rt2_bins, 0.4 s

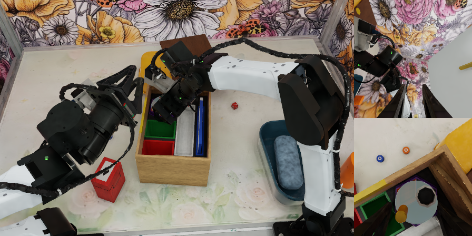R 355 37 99, 29 40 -87, 80 -60 -1, 85. L 234 102 348, 85 -51 15, 4 34 94, 32. Camera -240 47 813, 61 -4 -79, -6 -100 0

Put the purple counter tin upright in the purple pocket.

0 124 125 133 125 131 129 22 127 132 125 155 139 139 164
